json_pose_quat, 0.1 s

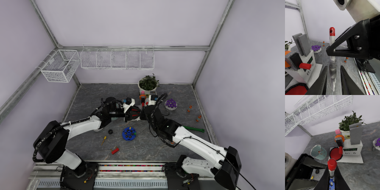R 289 -78 268, 85 33 -41, 16 -90 -39, 11. L 275 -45 233, 11 -98 -17, -98 -13 13, 29. Camera -132 -64 886, 64 0 -77, 0 -100 0
{"right": {"position": [0.289, -0.078, 0.268], "rotation": [0.216, -0.838, 0.032, -0.500], "gripper": 0.011}, "left": {"position": [0.275, -0.045, 0.233], "rotation": [0.461, 0.602, -0.470, 0.452], "gripper": 0.029}}

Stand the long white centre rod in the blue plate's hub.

{"right": {"position": [0.289, -0.078, 0.274], "rotation": [0.225, -0.833, 0.033, -0.503], "gripper": 0.000}, "left": {"position": [0.276, -0.045, 0.230], "rotation": [0.459, 0.606, -0.468, 0.450], "gripper": 0.028}}
